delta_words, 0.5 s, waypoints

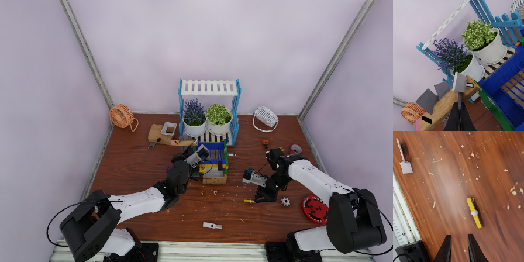R 250 809 301, -41 89 -17, 39 34 86, 21. L -30 675 460, 19 13 97, 70 68 -23, 3. Camera 882, 0 77 63, 100 0 0

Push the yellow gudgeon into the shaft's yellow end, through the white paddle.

R right 19 down 24 away 12 tipaway 23 ccw 20 tipright 5 open 5 L right 3 up 5 away 3 tipaway 1 close 3
